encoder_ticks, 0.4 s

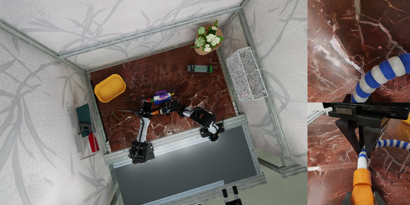R joints 41 127 48 58 -46 -18, 266 89 37, 1 97 -26, 100 0 3, 26. L joints -25 100 60 -47 -1 -86, 274 184 37, 4 1 -100, 88 -48 3, 15. Camera 285 116 1378, 5 -1 -100, -27 -96 0
2518,3498,2591,2705,1525,1840,26,1766,3188,2726,1508,2034,1065,15

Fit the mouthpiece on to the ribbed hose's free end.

2537,3512,2613,2717,1549,1847,15,1771,3188,2726,1510,2048,1069,4
